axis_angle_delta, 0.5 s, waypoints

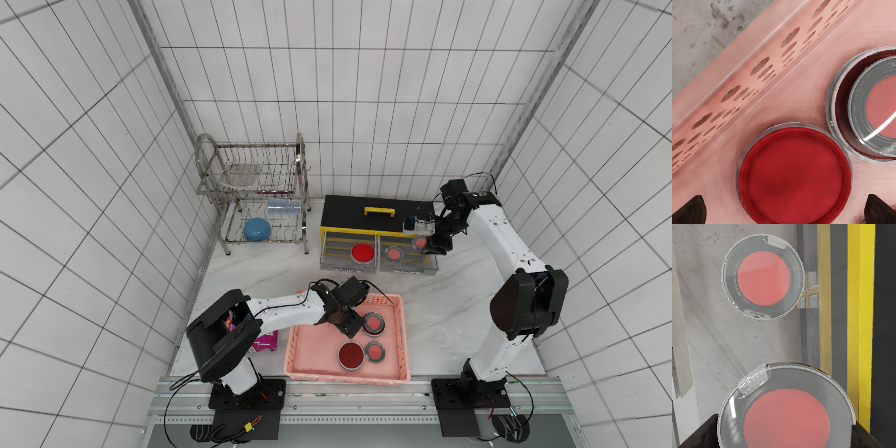R 379 -217 193, 20 28 -94, 97 -17 15, 61. L 202 31 48, 25 -25 -94, -71 -70 0, 91. Camera -124 68 886, 64 0 -77, 0 -100 0

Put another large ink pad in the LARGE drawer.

right position: -0.5 0.2 -0.3; rotation: 0.53 0.85 -0.03 1.9; gripper: 5.0
left gripper: 9.2
